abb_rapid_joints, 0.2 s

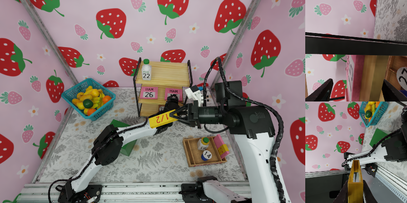R joints 6 68 94 -76 -61 31, 198 -135 405, 23 90 -36, 14 -40 -91, 17. L joints -57 138 112 10 -37 74, 448 -193 185, 93 -31 -22, -24 -5 -97, 75. Camera -52 -59 791, 63 0 -77, -1 -100 0
T_ROB_R: MoveAbsJ [6.1,67.6,93.8,-75.8,-60.9,31.4], vmax, fine, tool0;
T_ROB_R: g_MoveTo 17.1;
T_ROB_L: MoveAbsJ [-56.9,137.7,111.7,10.5,-37.1,73.5], vmax, fine, tool0;
T_ROB_L: g_MoveTo 75.0;

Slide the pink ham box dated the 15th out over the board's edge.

T_ROB_R: g_MoveTo 0.0;
T_ROB_L: MoveAbsJ [-55.8,140.2,115.5,8.7,-36.1,73.8], vmax, fine, tool0;
T_ROB_L: g_MoveTo 75.9;
